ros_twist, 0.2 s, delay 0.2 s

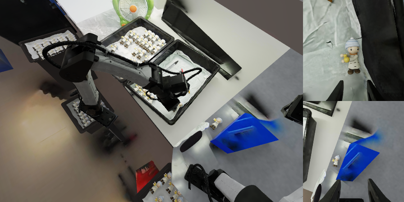R 272 -352 314, 46 1 -89, 0 -100 -1, 43. L 214 -12 66, 19 -33 -92, -44 -87 22, 37. Camera -84 -76 715, 37 23 -90, 53 -85 0

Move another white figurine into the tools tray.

right_twist: {linear: {x: 0.000, y: 0.000, z: 0.000}, angular: {x: 0.00, y: 0.00, z: 0.00}}
right_gripper: {position: 0.042}
left_twist: {linear: {x: 0.002, y: 0.002, z: -0.001}, angular: {x: 0.01, y: 0.02, z: 0.00}}
left_gripper: {position: 0.038}
